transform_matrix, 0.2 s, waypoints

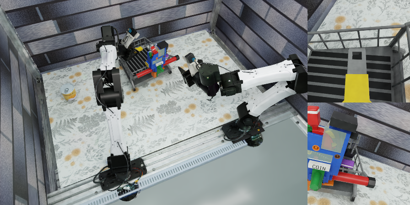R 254 -93 270, 98 9 -16, 13 -94 31, 59. L 507 55 196, 30 -79 -54, -95 -30 -9, 29. Camera -344 303 955, 55 -22 -81, -38 -92 0
right matrix: 0.124 0.134 0.983 0.254 0.324 -0.942 0.087 -0.093 0.938 0.308 -0.160 0.270; gripper: 0.059
left matrix: 0.091 -0.949 0.301 0.507 -0.535 -0.302 -0.789 0.055 0.840 -0.089 -0.535 0.196; gripper: 0.029

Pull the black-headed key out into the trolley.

right matrix: 0.230 0.134 0.964 0.231 0.330 -0.942 0.052 -0.137 0.915 0.307 -0.261 0.245; gripper: 0.060
left matrix: 0.121 -0.918 0.378 0.540 -0.541 -0.380 -0.750 0.016 0.832 -0.114 -0.543 0.185; gripper: 0.019
